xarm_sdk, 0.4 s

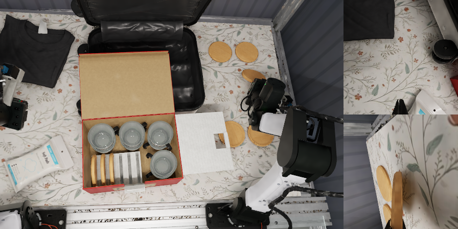R 447 -429 45, 83 -25 -50, -48 14 -87, 7. L 292 306 182, 54 -15 -83, -26 -97 1, 0. Camera 1 7 886, 35 -13 -93, -4 -99 12
right.set_servo_cartesian([447.0, -429.4, 45.3, -120.1, -0.6, -106.7])
right.set_gripper_position(64)
left.set_servo_cartesian([291.7, 305.7, 182.1, 179.6, -34.1, -14.9])
left.set_gripper_position(0)

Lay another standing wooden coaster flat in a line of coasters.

right.set_servo_cartesian([460.2, -429.5, 44.8, -116.8, 0.2, -105.2])
right.set_gripper_position(0)
left.set_servo_cartesian([291.7, 305.6, 182.1, 179.6, -34.2, -14.9])
